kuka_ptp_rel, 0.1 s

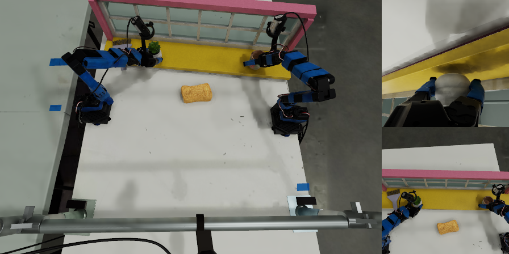R joints 74 -27 52 31 93, 212 -240 68, 54 19 -82, 32 -95 -1, 63. L joints -49 -2 45 -2 93, 211 144 55, 56 -50 -66, 67 75 -1, 52. Camera -279 -3 668, 33 0 -94, 6 -100 2

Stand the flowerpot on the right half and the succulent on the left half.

R: PTP_REL {A1 0.36, A2 1.17, A3 0.46, A4 -1.38, A5 -0.10}
R: GRIP(21.3)
L: PTP_REL {A1 -0.84, A2 2.27, A3 -0.55, A4 -1.43, A5 -0.03}
L: GRIP(11.6)
